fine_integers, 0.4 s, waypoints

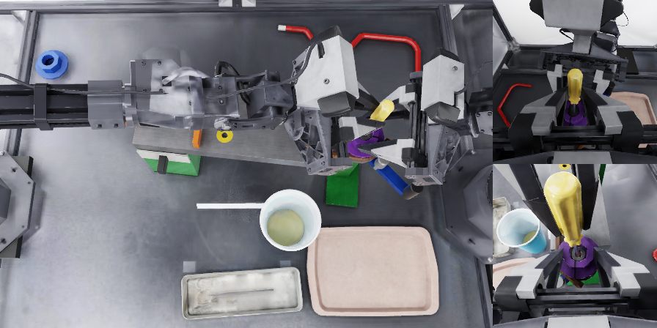R 75 -195 194, 12 77 -63, 99 -16 -1, 40. L 70 -185 269, 10 -90 -43, -99 -9 -4, 17. Camera -151 -22 794, 29 1 -96, 0 -100 -1
7476,-19465,19411,-18426,-15639,-8670,4032,6962,-18527,26932,15971,-14967,10571,1697

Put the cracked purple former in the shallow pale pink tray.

7276,-19465,19411,-18050,-15647,-8870,5532,6962,-18527,26332,16252,-15212,10333,0
